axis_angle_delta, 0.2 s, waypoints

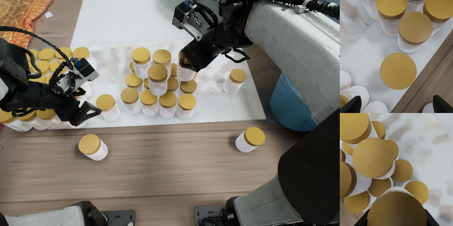R 413 -81 189, 39 41 -82, 73 -68 0, 54. L 314 209 124, 37 -43 -82, -77 -64 -1, 83. Camera 50 -3 550, 46 -4 -89, -4 -100 2

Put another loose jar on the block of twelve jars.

right position: 0.3 0.2 -0.2; rotation: 0.38 -0.56 0.73 0.4; gripper: 4.2
left position: 0.6 -0.2 -0.5; rotation: -0.06 1.00 0.01 0.6; gripper: 8.3
